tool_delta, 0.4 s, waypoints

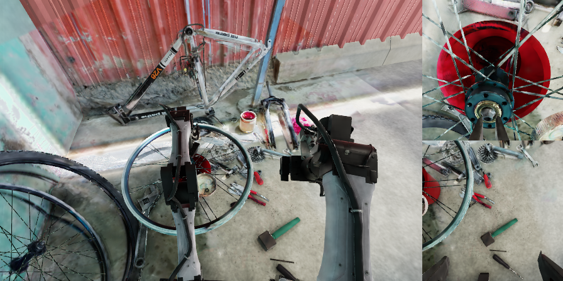R 241 501 335, 2 87 48, 100 1 -6, 92. L -124 693 551, -2 99 11, 91 6 -40, 11. Camera 924, -2 73 68, 100 3 0

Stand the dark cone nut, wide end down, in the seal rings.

R500500500500500500500 L497499503499499500489
